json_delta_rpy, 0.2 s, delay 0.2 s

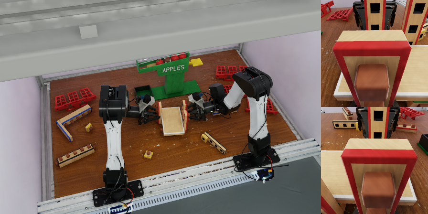R 302 -76 48, 15 95 -29, 99 -16 0, 31. L 325 58 56, -16 -95 -26, -99 16 1, 30. Camera -598 311 1164, 65 -19 -74, -27 -96 1

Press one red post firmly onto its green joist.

{"right": {"position": {"x": 0.0, "y": 0.7, "z": 0.9}, "rotation": {"roll": -0.8, "pitch": -0.2, "yaw": 0.0}, "grip": 0.00}, "left": {"position": {"x": -3.3, "y": -3.2, "z": 2.8}, "rotation": {"roll": -0.9, "pitch": 0.1, "yaw": -0.6}, "grip": 0.00}}
